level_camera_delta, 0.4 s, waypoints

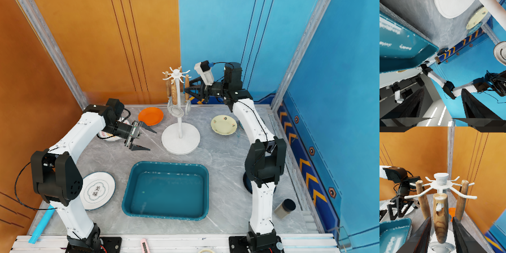R -5 507 630, -97 11 23, 24 2 97, 39. L -154 635 456, 88 46 -9, 35 -52 78, 69. Camera 868, 0 77 64, 100 0 0

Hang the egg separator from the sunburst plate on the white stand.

R526501493499500500530 L500500500500500500501
